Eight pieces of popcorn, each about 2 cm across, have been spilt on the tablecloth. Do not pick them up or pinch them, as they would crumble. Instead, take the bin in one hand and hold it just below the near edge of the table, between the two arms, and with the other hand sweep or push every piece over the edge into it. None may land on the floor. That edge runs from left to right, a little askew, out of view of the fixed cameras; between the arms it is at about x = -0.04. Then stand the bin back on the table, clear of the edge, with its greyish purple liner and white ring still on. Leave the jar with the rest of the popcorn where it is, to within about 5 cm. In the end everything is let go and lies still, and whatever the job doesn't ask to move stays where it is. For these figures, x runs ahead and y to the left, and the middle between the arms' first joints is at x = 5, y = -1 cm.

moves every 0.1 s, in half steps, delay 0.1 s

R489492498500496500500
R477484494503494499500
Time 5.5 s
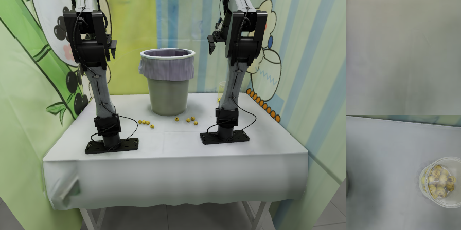C529 R556542478495589546599499514092 L423542464494589546599501510092

R449460490504486501500
R428436486510482499500
R420434487512480501500
R422444487512484501500
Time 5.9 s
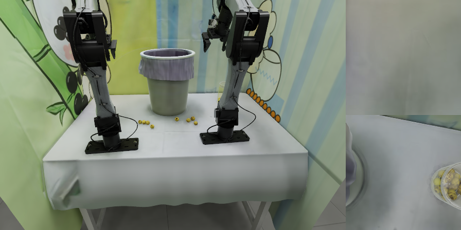C529 R545535475489588546596498527092 L423542464494589546599501510092

R433458489509488501500
R432470486509488501492
R429480484509486501492
R427484483509486501500
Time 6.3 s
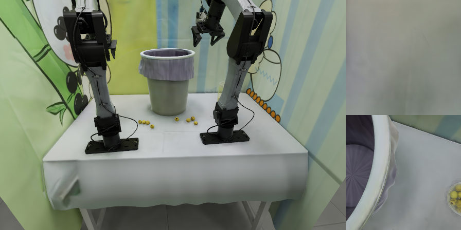C529 R532532472483587547592497540085 L423542464494589546599501510092

R426486485511486502494
R426488485511486502494
R426494485509486501500
R426498485507486500495
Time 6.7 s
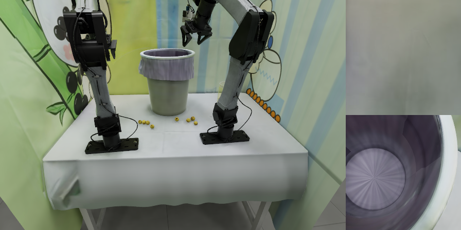C529 R518530468475584548585495552080 L423542464494589546599501510092

R423504485507486500495
R424506488506486499500
R425506486506486499494
R422504487508486498494
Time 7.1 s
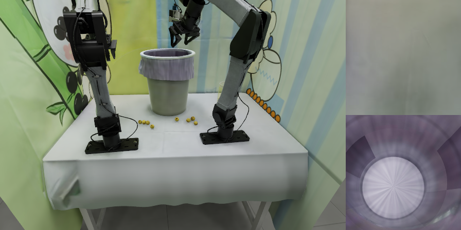C529 R504531465469582547578493563072 L423542464494589546599501510092

R422502487507486500500
R422500487507484500495
R421498489509484501495
R420490487511484502500
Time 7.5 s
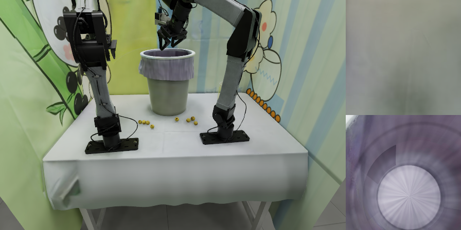C529 R488534461464582545568490573065 L423542464494589546599501510092

R448484492509490504500
R456482495509492504495
R459482497508492506495
R453482495508490506500
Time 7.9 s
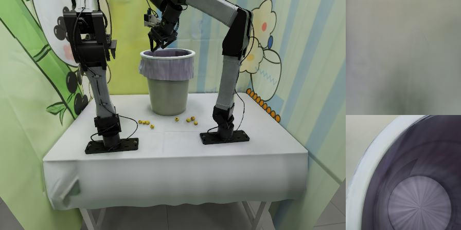C529 R481534459461581544563488577061 L423542464494589546599501510092

R458486494508490503500
R464484496508492503500
R472482498508494506500
R477482499508496506500
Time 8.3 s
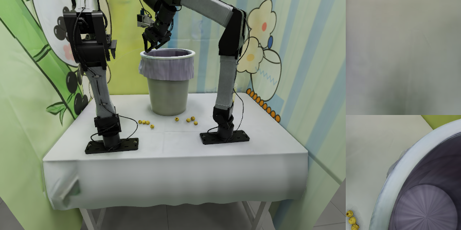C529 R476534458459580543559487580061 L423542464494589546599501510092

R478484497507496504500
R478486497506494502500
R477484499505496503500
R477484499507496504500
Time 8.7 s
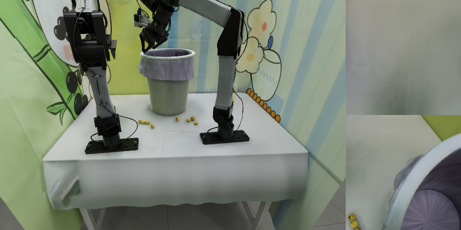C529 R473534458458580543557486581061 L423542464494589546599501510092

R484484499507498504500
R490484501507498504500
R493484503505500503500
R494486501
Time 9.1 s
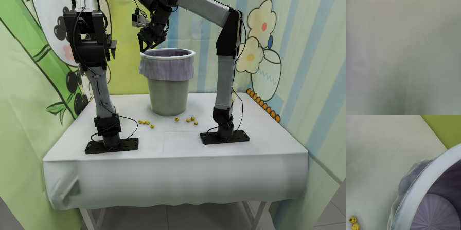C529 R472534457457579543556486582061 L423542464494589546599501510092

R494486501
R494486501
R494486501
R494486501
R494486501
R494486501
R497488501
R499492502
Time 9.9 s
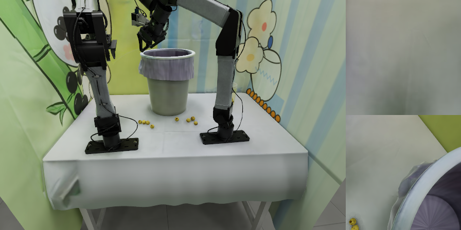C529 R471533457456578544556485581061 L423542464494589546599501510092

R499496502
R499496502
R498496499
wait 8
R501512503
R501526503
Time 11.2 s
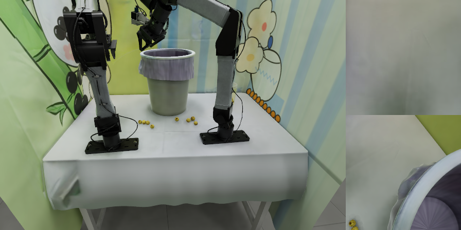C529 R471532458456577545556485581061 L423542464494589546599501510092

R503552502498500499495
R513568499498500496495
R518560495498500499486
R521552494500500500488
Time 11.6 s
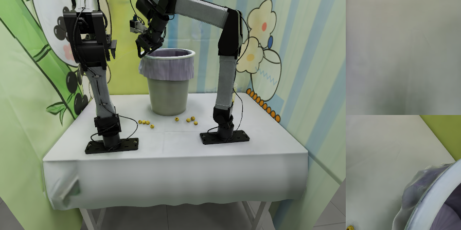C529 R469542459456578545556485581050 L423542464494589546599501510092

R521538494500500500492
R521528494
R518514495500500500460
R517504497499500502460
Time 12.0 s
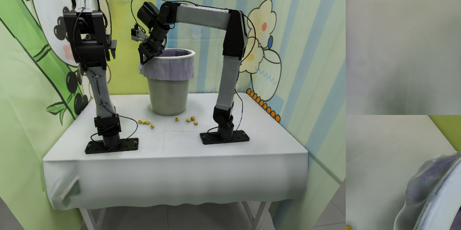C529 R470548459457578545557484581020 L423542464494589546599501510092

R515500496499500502481
R511504498500500500482
R511504498500500500482
R511504498500500500482
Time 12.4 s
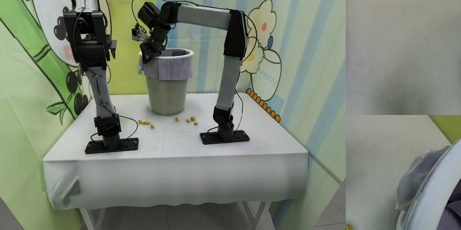C529 R470547458456578545557485581019 L423542464494589546599501510092

R511494498
R512484496
R512458493
R510432492
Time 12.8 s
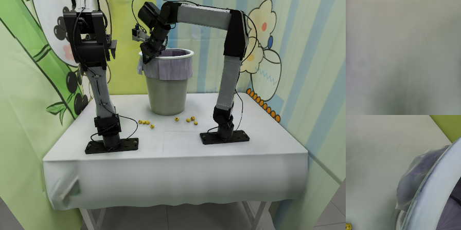C529 R471547457458580543556486581018 L423542464494589546599501510092

R501410496506500506490
R497398498509498508490
R500414500509498508490
R502436504510500507490
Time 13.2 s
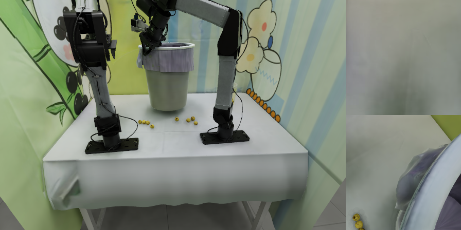C529 R471534456457580542557488581018 L423542464494589546599501510092

R504460505509500504490
R505474503508500503490
R507480504509500501490
R508480506509500501490
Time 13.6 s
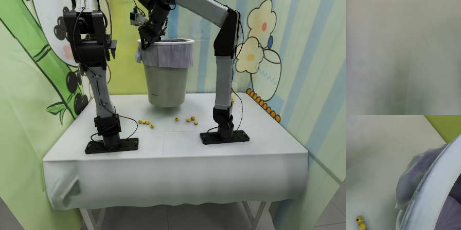C529 R470533455457580542557488581018 L423542464494589546599501510092

R508480506509498501490
R510478507509500501490
R510478507509500501490
R510478507508500503490
R508478506508500503490
R508478506509500501490
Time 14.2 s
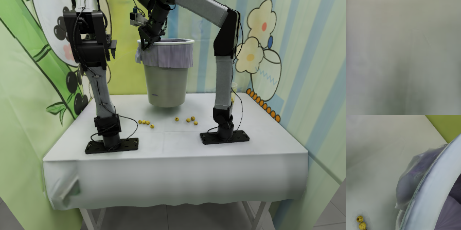C529 R470533455457580542557488582018 L423542464494589546599501510092

R508478506509500501490
R508480506509500501490
R510480507508500503490
R510480507508500503490
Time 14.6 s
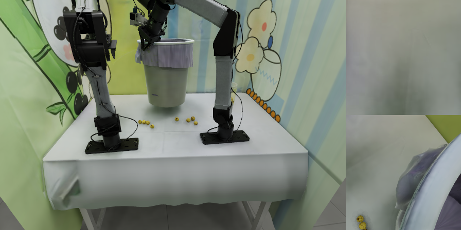C529 R470533454457580541556488582018 L423542464494589546599501510092

R514480490509494501490
R519480474509490501490
R530480448509482501490
R543478428508476503490
R548470424509474504490
R548468421511472505490
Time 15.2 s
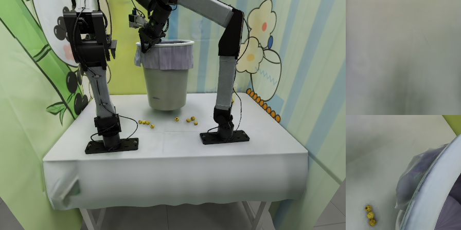C529 R472533445454581536548489587018 L423542464494589546599501510092

R548476421509470504490
R547484418509470501490
R539486444509478501490
R539486444509478501490
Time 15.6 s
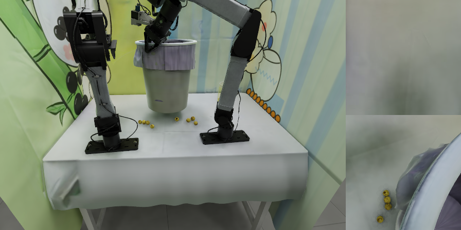C529 R477531431448580529535489593018 L423542464494589546599501510092

R540488440509476501490
R546488427509472501490
R539486452509480504490
R540486454509482504490
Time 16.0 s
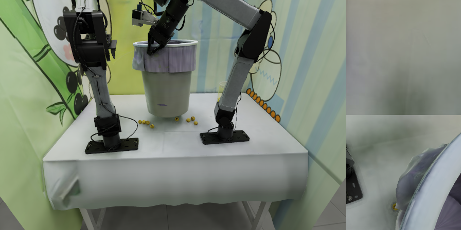C529 R481531418444580521521489597018 L423542464494589546599501510092

R543490447509480501490
R546492434509476501490
R536490464508486506490
R538490468508486506490
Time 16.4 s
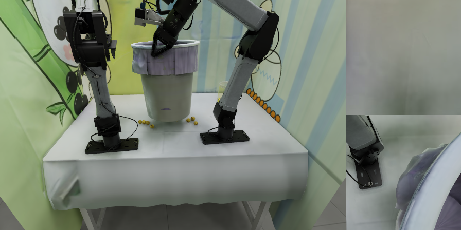C529 R486530406442581513507489599018 L423542464494589546599501510092

R545492461509480504490
R544494455509476504490
R548492453508474506490
R551494452508470506490
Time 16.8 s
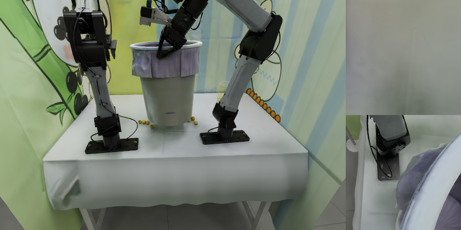C529 R492530396441581504492489599018 L423542464494589546599501510092

R546496463508476506490
R543494464507474507490
R545496458508472506490
R539498466508476506490
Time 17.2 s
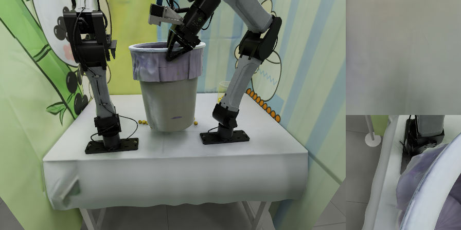C529 R499530384441580492472489595018 L423542464494589546599501510092

R539496463507474507490
R541496460507472507490
R538496468507476507490
R533496464507478507490
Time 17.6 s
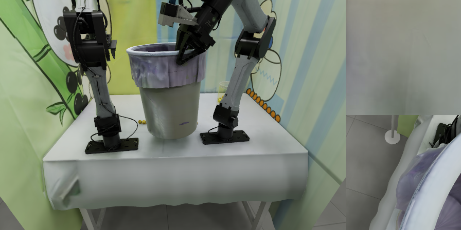C529 R507530373444581481454489588018 L423542464494589546599501510092

R532496459506480509490
R527494456505480511490
R520496451506484509490
R517494446505486511490
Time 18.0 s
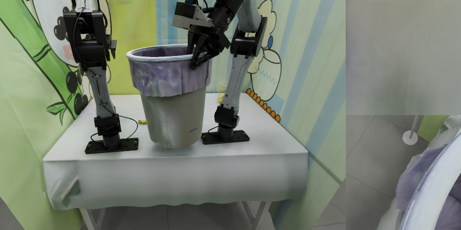C529 R514531363448581473441488580018 L423542464494589546599501510092

R515490438502486511490
R505484463499494512490
R504480462498494513490
R507480454498492513490
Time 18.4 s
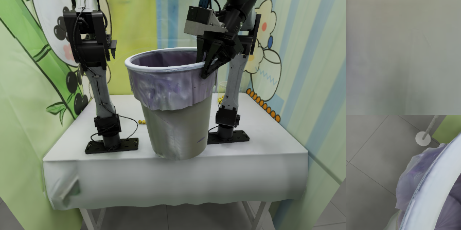C529 R519532352452582470433488574018 L423542464494589546599501510092

R512482438498488513490
R504484455499492512490
R504484457499492512490 L503506499498504499500
R507482450498490513490 L504512501498506499500
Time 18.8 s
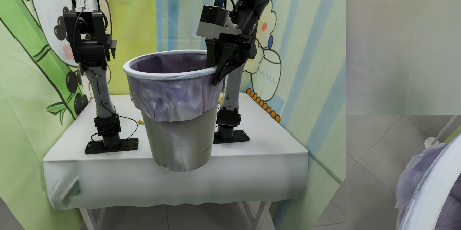C529 R523533342454582466428488568018 L423542464494589546599501510092

R513482434497484512490 L507518500497510498500
R504484455497490512490 L507512500499510497500
R503498459497490512490 L513522502501518496500
R508506455497488512490 L519536501500526493500
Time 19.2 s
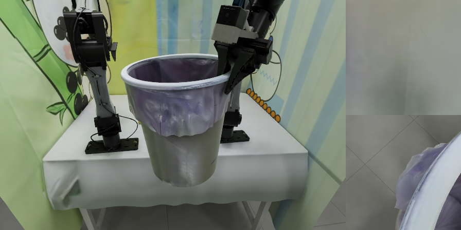C529 R526533331456581461423488562018 L424546464497590543600500507092

R508514455498488511490 L520538499498528492500
R507548464505490511490 L524534497501532491500
R504566472505490511490 L527534496504536491500
R507566476503490509490 L528538494505536489500
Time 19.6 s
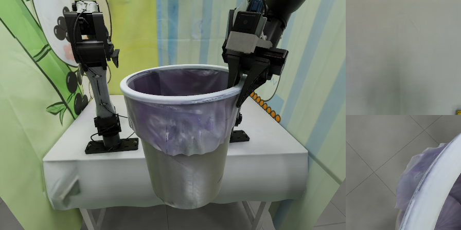C529 R529540320458579455419490558018 L427555463507592538600495494092

R505564489501492510490 L529536493508538488500
R504560493496492509490 L532536492511538488500
R504558498496492509490 L533534491511538488500
R502558508496494509490 L535534490512538486500
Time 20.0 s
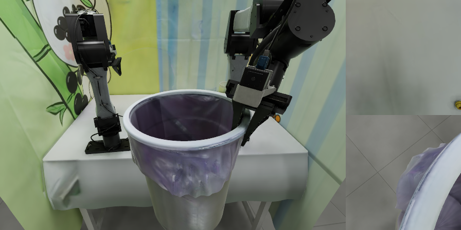C529 R531554315460579453418491556018 L431564461519592535597488478092

R500560514493496510490 L534532489514538486500
R501562517493496510490 L535532487516538484500
R498564518494496508490 L537530488518536483500
R497564519494498508490 L539528488521536483500
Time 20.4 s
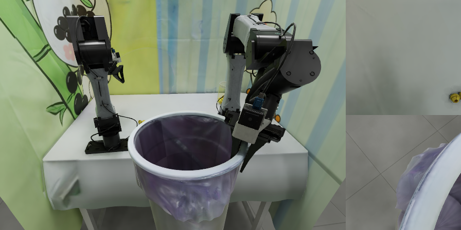C529 R533569314460577450417492555018 L435572458532589532591481462092

R497564519494498508490 L538528487521534483500
R495536518496498509490 L529512493519526486500
R496536517494500508490 L530512491520526484500
R495542511492500509490 L533516491523526484500
